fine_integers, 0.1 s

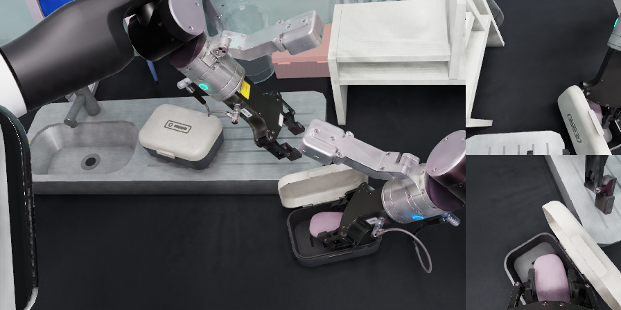R 414 -103 44, 19 64 -74, 96 -29 0, 45. L 508 -40 112, 1 -50 -87, -100 -2 0, 41. Camera -5 -189 760, 57 28 -77, 18 -96 -22
41385,-10346,4372,-20840,-15409,-7971,4512,50802,-3957,11241,19493,-19085,5174,4075

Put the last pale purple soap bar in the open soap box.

41277,-10221,3892,-20853,-15403,-7951,6048,50802,-3937,11253,19493,-19085,5174,3996
